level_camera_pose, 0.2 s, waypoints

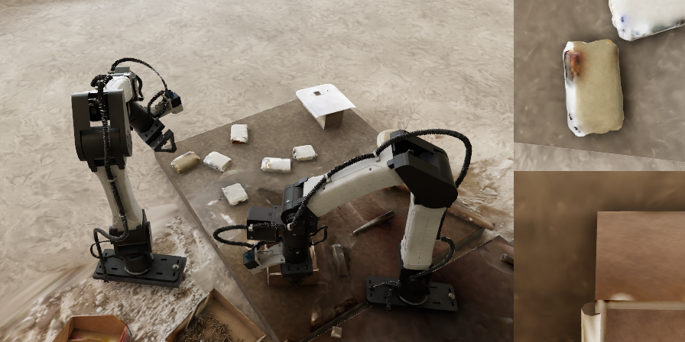R 89 885 576, 4 100 0, -7 0 100, 33. L -257 790 951, 40 87 29, 61 -1 -79, 94. Camera 919, 0 69 72, 100 0 0
R522721394504600500493500600033 L436697488540587529561499421094

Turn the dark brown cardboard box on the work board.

R522719393502600500493500600034
